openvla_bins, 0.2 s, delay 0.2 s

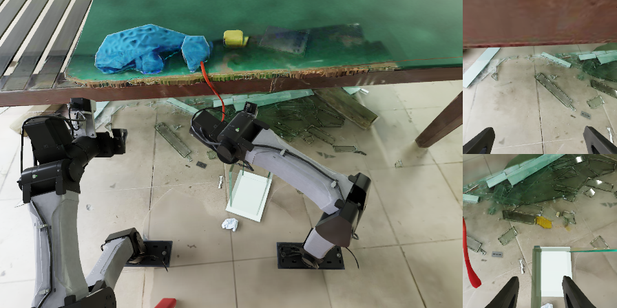R 36 -30 688, 21 -13 97, 94 30 -16, 47. L -343 -59 656, 4 -44 90, 100 0 -4, 92. Camera 898, 0 -49 -87

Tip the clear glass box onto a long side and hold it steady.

128 128 127 128 128 128 128 128 128 128 128 128 128 255
